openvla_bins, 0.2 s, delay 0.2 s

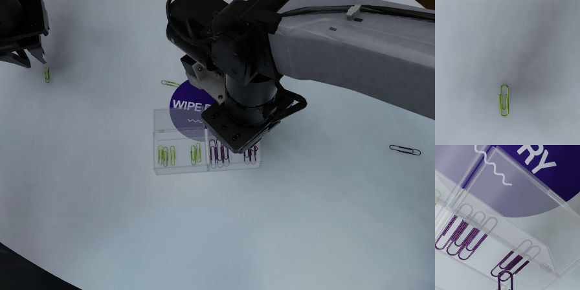R 39 -14 550, 1 37 93, 74 -63 24, 9. L -286 -136 595, -1 37 93, 96 -25 11, 22. Camera 567, 0 -36 -93

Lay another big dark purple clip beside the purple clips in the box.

128 129 132 128 129 130 15 128 131 137 128 128 128 60
